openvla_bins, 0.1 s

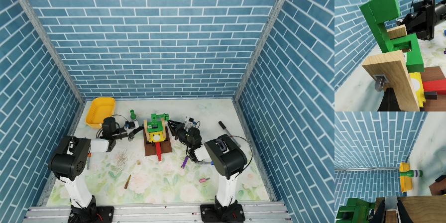R 12 63 928, -67 -57 48, 0 64 77, 16. L -140 93 933, 90 -19 39, 32 89 -32, 0. Camera 914, 0 -64 -77

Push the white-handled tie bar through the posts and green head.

128 129 128 128 128 128 34 128 128 128 128 128 128 0
